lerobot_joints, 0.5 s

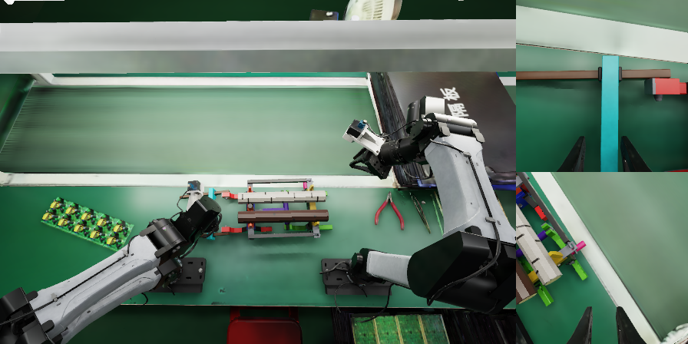R joints -13 83 71 -71 -28 -68, 279 -253 181, 21 44 -88, 84 -54 -7, 24. L joints -45 49 17 -33 -17 -48, 167 173 42, 49 -8 -87, 7 -99 13, 34. Camera 3 5 773, 38 2 -92, 1 -100 -2
{"right_j1.pos": -13.1, "right_j2.pos": 83.3, "right_j3.pos": 70.9, "right_j4.pos": -71.0, "right_j5.pos": -28.1, "right_j6.pos": -67.9, "right_grip.pos": 25, "left_j1.pos": -45.3, "left_j2.pos": 49.0, "left_j3.pos": 17.3, "left_j4.pos": -33.2, "left_j5.pos": -16.9, "left_j6.pos": -47.6, "left_grip.pos": 36}

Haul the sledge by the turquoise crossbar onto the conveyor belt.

{"right_j1.pos": -13.1, "right_j2.pos": 83.3, "right_j3.pos": 70.9, "right_j4.pos": -71.0, "right_j5.pos": -28.1, "right_j6.pos": -67.9, "right_grip.pos": 25, "left_j1.pos": -45.2, "left_j2.pos": 48.7, "left_j3.pos": 17.2, "left_j4.pos": -32.6, "left_j5.pos": -15.4, "left_j6.pos": -47.2, "left_grip.pos": 36}
